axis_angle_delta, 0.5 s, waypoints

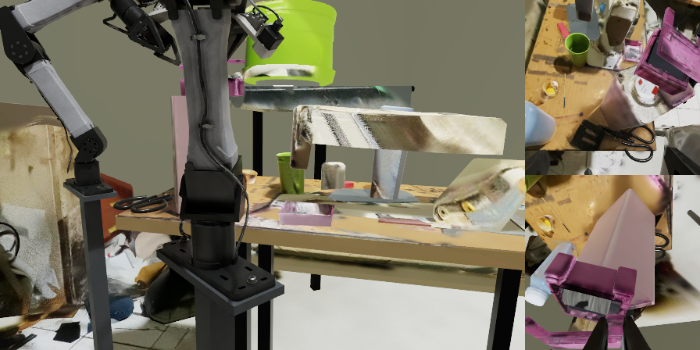R 147 -111 310, 5 43 -90, -93 -31 -21, 14. L 171 149 345, 34 -65 -68, -77 -61 19, 92. Camera -265 -733 238, 63 75 -20, 77 -64 1

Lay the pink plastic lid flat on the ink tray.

right position: 0.3 0.3 0.1; rotation: 0.69 -0.72 0.07 1.0; gripper: 0.0
left position: 0.0 0.0 0.0
